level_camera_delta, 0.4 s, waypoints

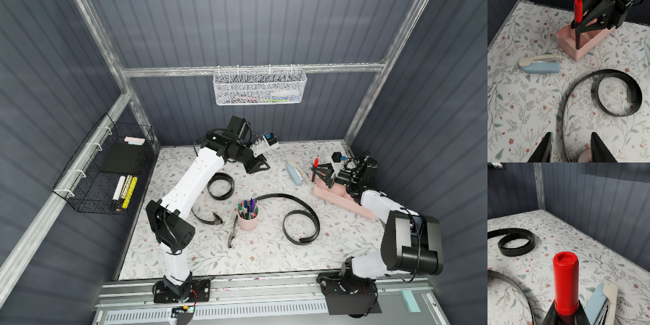R 287 658 519, -79 18 59, 59 -5 81, 14. L 69 567 470, 70 68 21, 29 0 -96, 33. Camera 871, -1 76 64, 100 2 0

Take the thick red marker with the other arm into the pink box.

R611521542481515488494 L496501495499503500501
